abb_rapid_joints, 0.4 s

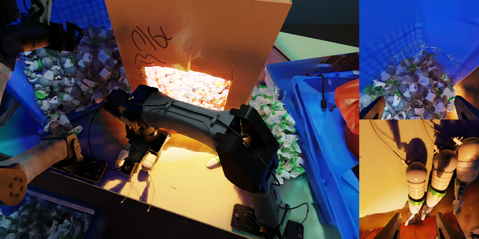R joints 75 119 99 -69 0 -96, 102 79 452, 1 2 -100, 15 99 2, 48. L joints 20 50 65 -47 14 11, 270 361 687, 86 4 -51, 3 -100 -2, 92. Camera -131 -88 1107, 47 15 -87, 30 -95 0
T_ROB_R: MoveAbsJ [75.2,118.7,99.0,-69.3,0.0,-96.2], vmax, fine, tool0;
T_ROB_R: g_MoveTo 47.7;
T_ROB_L: MoveAbsJ [19.5,50.1,65.2,-47.2,14.5,10.6], vmax, fine, tool0;
T_ROB_L: g_MoveTo 92.2;

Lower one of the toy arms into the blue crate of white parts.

T_ROB_R: MoveAbsJ [75.4,119.2,91.0,-62.3,-0.1,-97.5], vmax, fine, tool0;
T_ROB_R: g_MoveTo 47.1;
